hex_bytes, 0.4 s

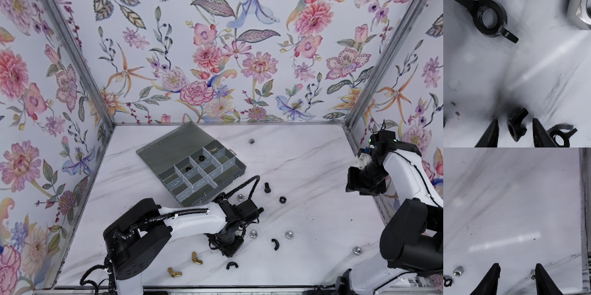R 434 732 429, 0 99 13, 97 3 -25, 41. L 4 852 287, 0 100 0, 76 0 -65, 38. Camera 870, -1 76 64, 100 1 0

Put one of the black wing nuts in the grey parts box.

80080080080080080093B7FF800805800800800FFF
